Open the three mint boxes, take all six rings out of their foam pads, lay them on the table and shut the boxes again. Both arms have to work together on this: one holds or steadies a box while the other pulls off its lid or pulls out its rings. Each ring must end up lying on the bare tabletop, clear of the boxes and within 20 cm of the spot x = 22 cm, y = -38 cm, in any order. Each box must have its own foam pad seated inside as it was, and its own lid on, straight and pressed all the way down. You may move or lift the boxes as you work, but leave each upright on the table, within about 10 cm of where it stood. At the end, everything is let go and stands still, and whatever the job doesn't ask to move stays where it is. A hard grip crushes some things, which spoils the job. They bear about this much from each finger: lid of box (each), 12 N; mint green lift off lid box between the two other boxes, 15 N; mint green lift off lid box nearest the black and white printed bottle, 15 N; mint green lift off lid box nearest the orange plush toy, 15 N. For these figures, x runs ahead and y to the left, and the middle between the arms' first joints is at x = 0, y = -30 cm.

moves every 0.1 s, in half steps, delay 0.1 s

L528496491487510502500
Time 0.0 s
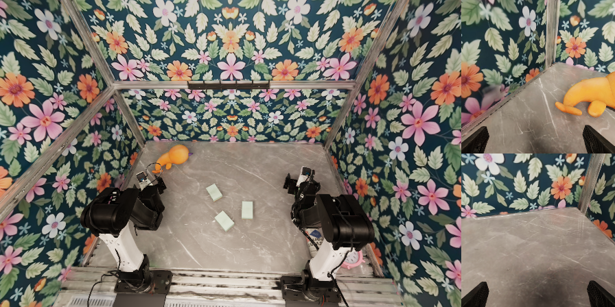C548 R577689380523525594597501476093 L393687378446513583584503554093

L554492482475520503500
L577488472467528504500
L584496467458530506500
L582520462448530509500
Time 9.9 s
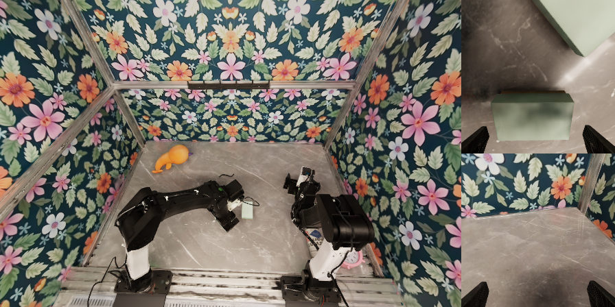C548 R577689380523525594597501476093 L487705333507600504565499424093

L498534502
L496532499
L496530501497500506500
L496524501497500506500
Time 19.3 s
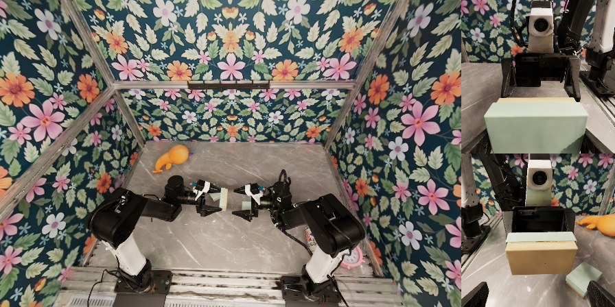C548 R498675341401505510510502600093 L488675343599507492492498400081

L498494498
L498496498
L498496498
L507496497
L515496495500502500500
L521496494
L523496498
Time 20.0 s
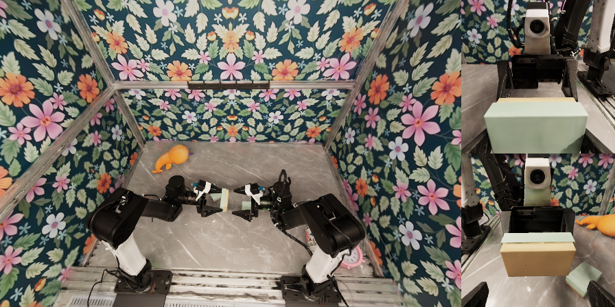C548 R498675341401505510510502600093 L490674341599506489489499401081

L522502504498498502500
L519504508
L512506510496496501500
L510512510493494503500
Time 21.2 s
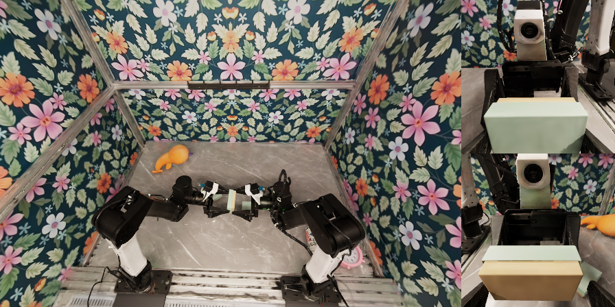C548 R498675341401505510510502600093 L496674340599506488488500401081

L500508510498494502500
L500508510496494501500
L500508510498494502500
L500508508498494502500
L500508508
L500508508
L500508508
L500508508
L501508506
L499506504
L500504502
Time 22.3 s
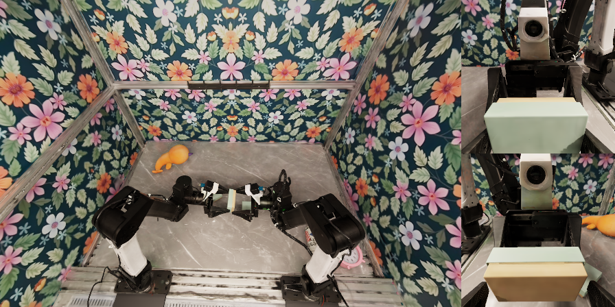C548 R498675341401505510510502600093 L496674341599507490490499401081

hold
hold
hold
R500500500500500500480
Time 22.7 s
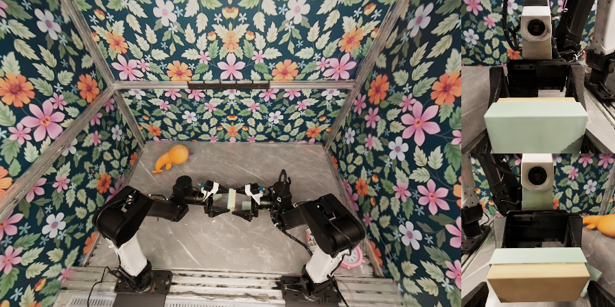C548 R498675341401505510510502600093 L496674341599507490490499400081

R500500500500500500480
R500500500500500500489
hold
hold
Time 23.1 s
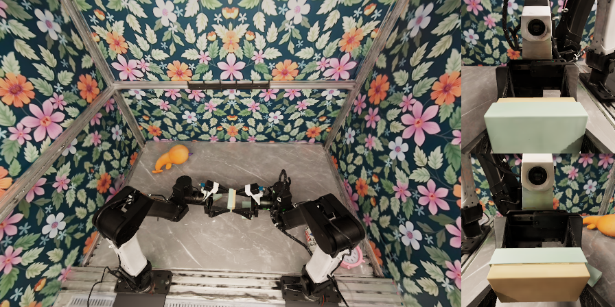C548 R498675341401505510510502600075 L496674341599507490490499400081

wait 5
L487502502
L475500501
L465498502
L457498500
L453498503
L455498500
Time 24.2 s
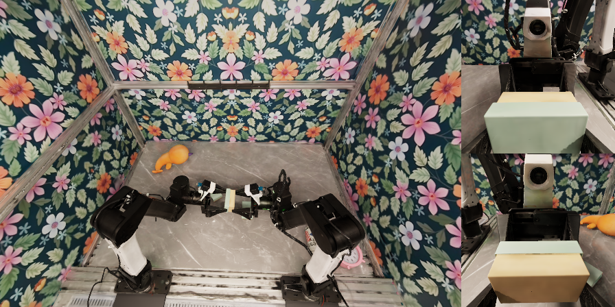C548 R497675341401506510510502599075 L491675342599507491491498400081

L457508500499498518500
L459514492498496532500
L461522489496496544500
L460536495492492551500
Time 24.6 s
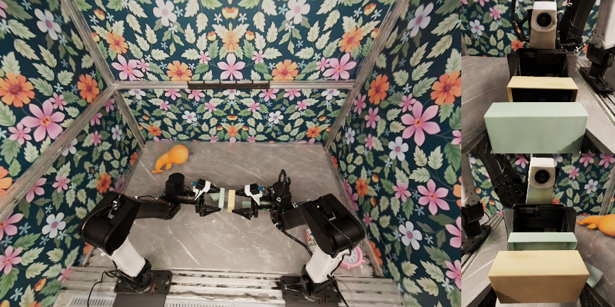C548 R497675341401505509509502600075 L486675343599514494494497400081

L456560494487488559500
L451568489484486562500
L450560487487488561500
L451550489489488559500
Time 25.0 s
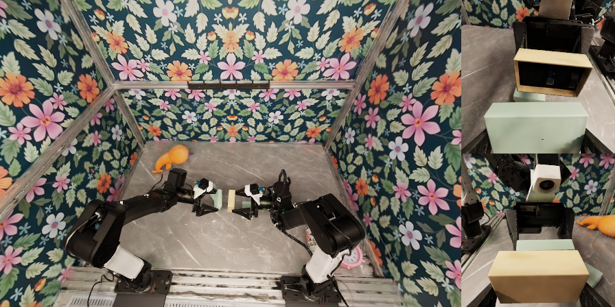C548 R497675341401505509509502600075 L482681344592539499502492400081

L451544489491488559500
L451540489491488557500
L451536489493490558500
L451532489493490558500
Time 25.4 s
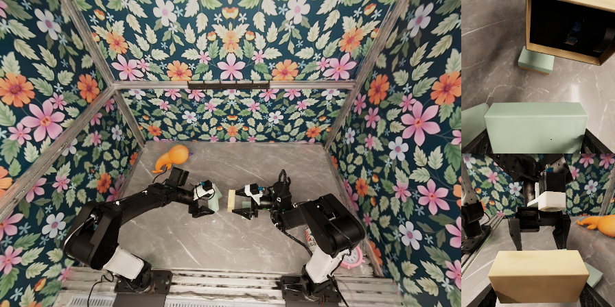C548 R497675341401505509509502600075 L475689345576565503514489402081

L451530489493490558500
L449532490491488557500
L447536490489488559500
L447540490487486559500
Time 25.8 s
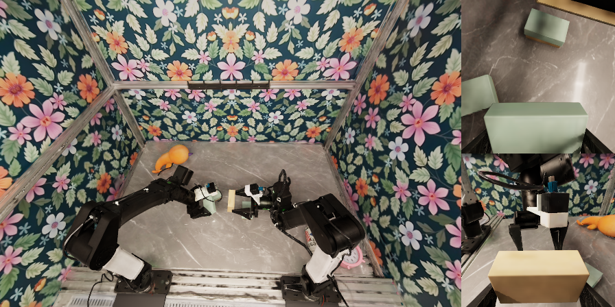C548 R497675341401505509509502600075 L470693345558581506521492402081

L445540490487486559500
L445536490487484559500
L445534492487484559500
L447532492487482559500
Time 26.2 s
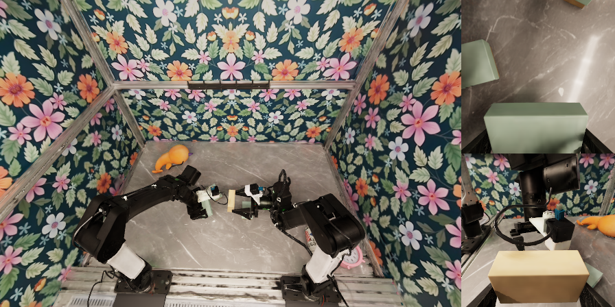C548 R497675341401505509509501600075 L465699345534594505528495404081

L449532488488484553500
L454532487489486547500
L462520487492490533500
L470516488494494521500
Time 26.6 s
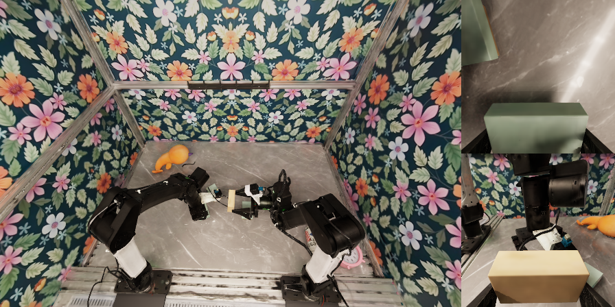C548 R497675341401505509509501600075 L460706345509600503536499407081

L478512490496496511500
L481514490494498509500
L484516487495500507500
L485518485493500507500
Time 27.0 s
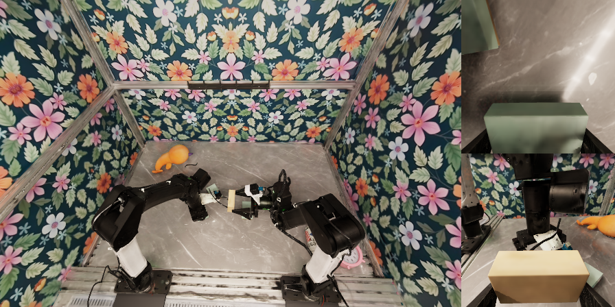C548 R497675341401505509509501600075 L459707346506600504538501407081

L485518485493500505500
L486520485493500505500
L487522483493500505500
L486518485493500505500
